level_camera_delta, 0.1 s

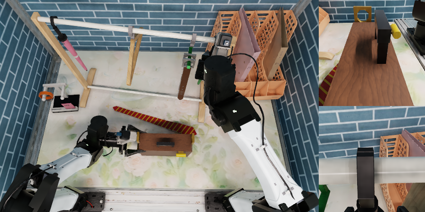R 171 514 388, 16 29 94, 99 0 -16, 38. L -62 781 170, 98 18 -4, -5 1 -100, 68. Camera 922, 0 92 38, 100 0 0

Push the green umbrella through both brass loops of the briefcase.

R496501507501500499499 L500503503498497502460
